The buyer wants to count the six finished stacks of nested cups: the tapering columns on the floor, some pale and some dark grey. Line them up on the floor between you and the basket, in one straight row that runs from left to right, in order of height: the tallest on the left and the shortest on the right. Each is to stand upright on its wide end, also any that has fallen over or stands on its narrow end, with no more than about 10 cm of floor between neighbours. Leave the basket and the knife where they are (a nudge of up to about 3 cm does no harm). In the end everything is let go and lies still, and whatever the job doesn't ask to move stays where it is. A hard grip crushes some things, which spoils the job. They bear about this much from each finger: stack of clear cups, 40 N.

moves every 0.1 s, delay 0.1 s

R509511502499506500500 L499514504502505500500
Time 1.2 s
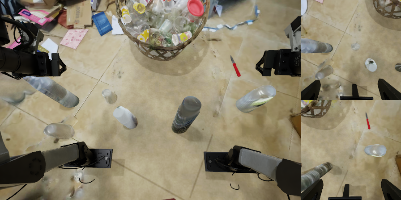C568 R591604319503589546600500493092 L414608321498589546600504498092

R518521504497512501500 L499528509504510500500
R530536507495522502500 L500547511509517500500
R541544508495530503500 L503556510514524500500
R548554509493536504500 L506565507517530499500
R552559508492539506500 L509569508519534498500
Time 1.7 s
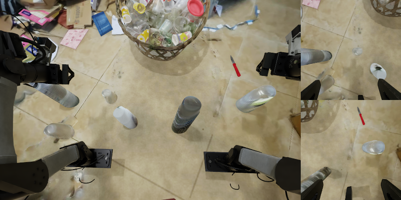C568 R601616323510591541596502474092 L411628327503584554599506486092

R553561509493540507500 L512572510519536496500
R553563508494541507500 L516572510520537494500
R551559507495540507500 L518573512520538492500
R550555506495540507500 L520576510518538490500
R542548505497534506500 L520572507519539488500
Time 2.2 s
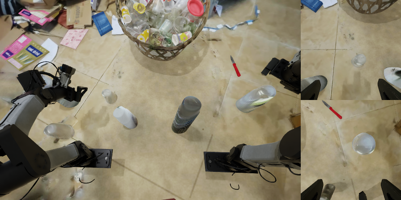C568 R623642329518595525573505431092 L410663333529570566588508453092

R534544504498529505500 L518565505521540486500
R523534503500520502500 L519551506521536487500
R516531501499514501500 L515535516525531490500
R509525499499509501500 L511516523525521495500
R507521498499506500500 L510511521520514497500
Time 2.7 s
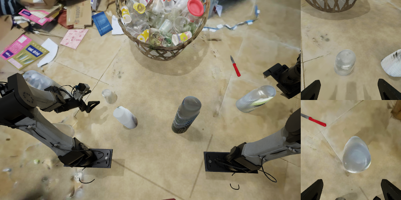C568 R634659331519597518551506414092 L416695333565555553563499422092

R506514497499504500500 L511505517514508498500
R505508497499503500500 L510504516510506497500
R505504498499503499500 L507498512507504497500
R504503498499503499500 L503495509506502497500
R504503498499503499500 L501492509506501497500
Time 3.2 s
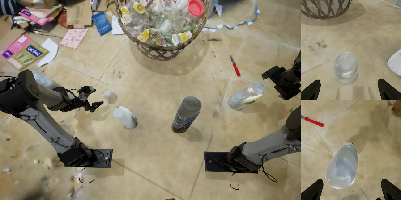C568 R635662331518597517549506413092 L419701336570549552556507418092

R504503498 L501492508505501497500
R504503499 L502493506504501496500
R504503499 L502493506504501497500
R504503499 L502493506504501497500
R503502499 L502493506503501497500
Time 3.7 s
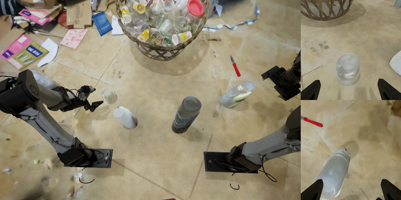C568 R635663331519597517548506413092 L418701337570548553556509418092

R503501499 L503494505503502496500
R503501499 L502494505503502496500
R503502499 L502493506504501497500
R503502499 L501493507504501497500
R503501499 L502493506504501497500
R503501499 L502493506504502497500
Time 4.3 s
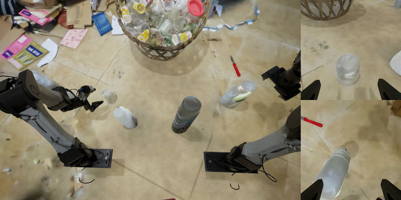C568 R635663331519597517548506412092 L419701337570548553556509418092

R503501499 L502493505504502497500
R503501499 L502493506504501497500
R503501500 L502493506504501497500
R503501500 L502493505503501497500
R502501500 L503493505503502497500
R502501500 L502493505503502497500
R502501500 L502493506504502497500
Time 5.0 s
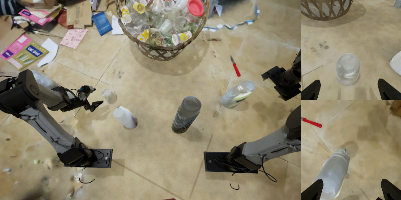C568 R636663331519597516547505412092 L419701337570548553556509418092

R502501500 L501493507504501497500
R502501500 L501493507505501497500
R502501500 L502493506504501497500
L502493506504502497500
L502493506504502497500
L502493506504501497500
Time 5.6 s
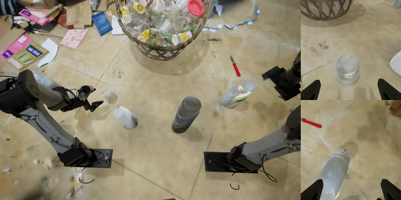C568 R636663331519597516547505412092 L419701337570548553556509418092

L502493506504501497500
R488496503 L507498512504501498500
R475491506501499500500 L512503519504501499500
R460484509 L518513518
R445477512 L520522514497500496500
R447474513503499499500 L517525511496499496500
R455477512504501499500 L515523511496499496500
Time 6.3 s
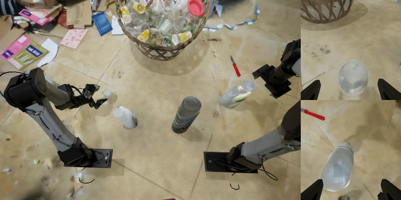C568 R624662334518597514549503413092 L423706343570547555555515418092

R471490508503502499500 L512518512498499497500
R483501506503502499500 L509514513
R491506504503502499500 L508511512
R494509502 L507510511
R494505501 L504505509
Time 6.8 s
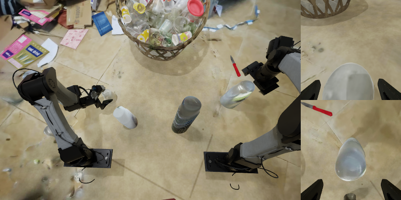C568 R615662337519597516547506412092 L428714345569548554556513418092

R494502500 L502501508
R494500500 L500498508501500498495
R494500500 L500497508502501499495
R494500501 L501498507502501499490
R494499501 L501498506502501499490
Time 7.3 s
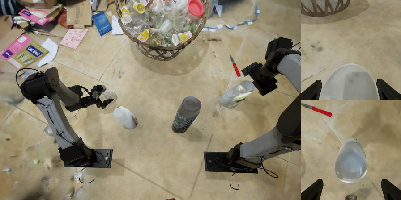C568 R616663337519597517546506411092 L428715346569548554556511418086

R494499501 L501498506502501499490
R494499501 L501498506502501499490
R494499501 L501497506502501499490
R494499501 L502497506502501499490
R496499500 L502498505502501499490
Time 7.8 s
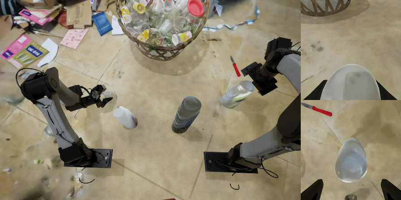C568 R615663337519597517546506412092 L428715346569548554557511418068

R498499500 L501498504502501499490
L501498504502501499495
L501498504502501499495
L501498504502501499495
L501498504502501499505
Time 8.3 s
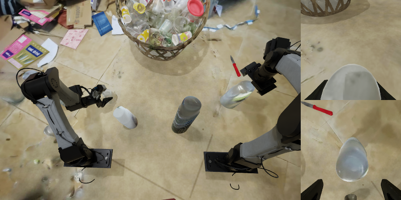C568 R614663337519597517547506412092 L429715346569548554557511418067

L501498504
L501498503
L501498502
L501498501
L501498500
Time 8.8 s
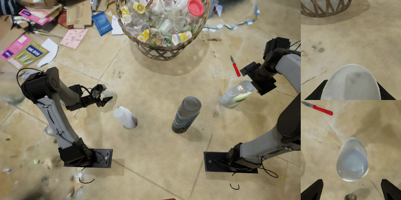C568 R614663337519597517547506412092 L428715347569547555556512418067

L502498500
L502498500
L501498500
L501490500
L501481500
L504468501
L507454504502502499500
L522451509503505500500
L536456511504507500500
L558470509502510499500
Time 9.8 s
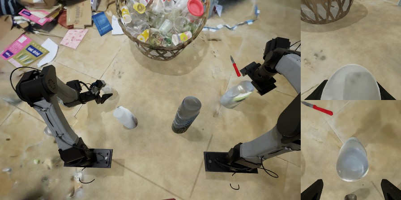C568 R614663337519597517547506412092 L433705349572547552553512416067

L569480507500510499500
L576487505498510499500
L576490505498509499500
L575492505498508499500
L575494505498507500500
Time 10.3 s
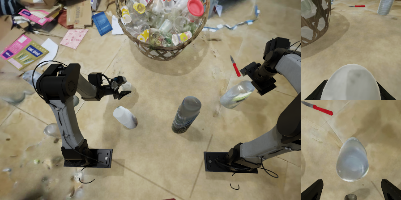C568 R614663337519597517547506412092 L465699350582544537535514407067

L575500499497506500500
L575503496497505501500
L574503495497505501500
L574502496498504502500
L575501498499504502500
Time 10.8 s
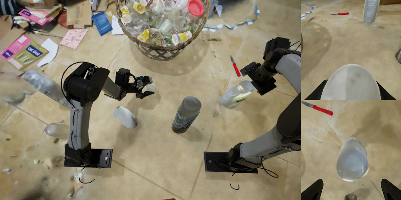C568 R614663337519597517547506412092 L499699347587544523519513403067

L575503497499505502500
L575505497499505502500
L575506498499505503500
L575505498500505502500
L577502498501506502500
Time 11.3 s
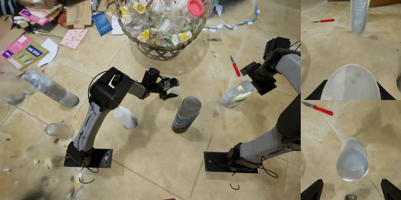C568 R614663337519597517547506412092 L533701342588546510505512401067

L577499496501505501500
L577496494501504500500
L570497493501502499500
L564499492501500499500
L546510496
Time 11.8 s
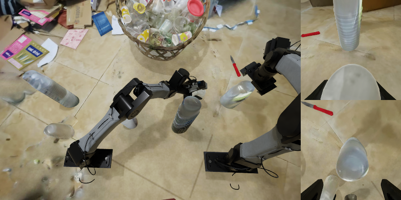C568 R614663337519597517547506412092 L567701337589546499493512401067

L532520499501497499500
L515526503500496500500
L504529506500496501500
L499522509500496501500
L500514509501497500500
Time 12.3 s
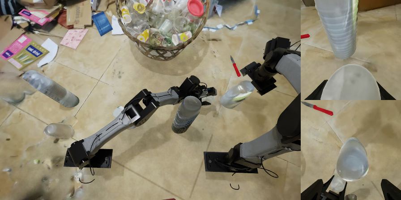C568 R614663337519597517547506412092 L578711333589546498492511401067

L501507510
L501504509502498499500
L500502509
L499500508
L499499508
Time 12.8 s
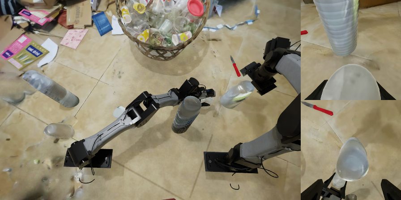C568 R614663337519597517547506412092 L578715333589546499493512401067

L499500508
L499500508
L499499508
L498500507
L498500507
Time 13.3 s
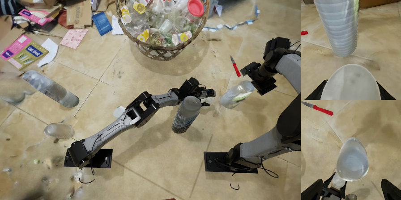C568 R614663337519597517547506412092 L579715333589545499493512401067

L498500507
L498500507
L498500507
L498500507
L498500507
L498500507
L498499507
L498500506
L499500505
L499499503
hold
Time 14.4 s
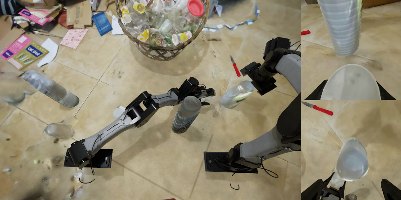C568 R614663337519597517547506412092 L578715334589545501494513401067

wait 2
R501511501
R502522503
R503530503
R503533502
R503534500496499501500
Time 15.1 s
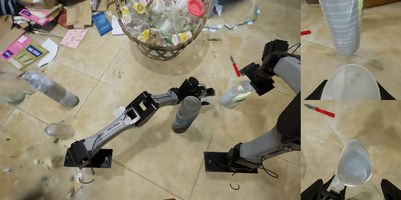C568 R615666339520596520547508412092 L578715335589545501494513401067

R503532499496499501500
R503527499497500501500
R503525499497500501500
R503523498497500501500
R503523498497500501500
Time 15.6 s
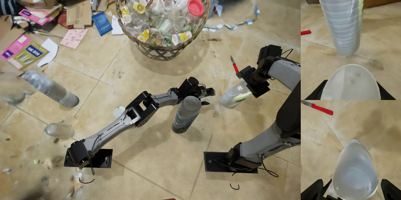C568 R615673339520596520548508413092 L578715335589545501495513401067

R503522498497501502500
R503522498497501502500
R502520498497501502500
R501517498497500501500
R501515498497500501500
